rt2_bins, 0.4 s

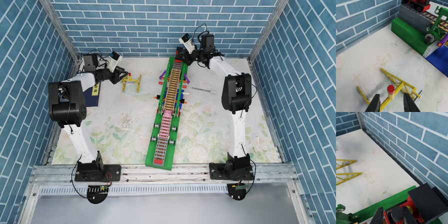R 599 -77 172, 51 76 -42, 82 -57 -4, 24. L 501 221 139, 56 -69 -45, -76 -65 6, 31. Camera -171 13 890, 49 -3 -87, -1 -100 2

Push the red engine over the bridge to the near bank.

0 118 130 128 125 130 131 189 128 128 128 128 128 128 170
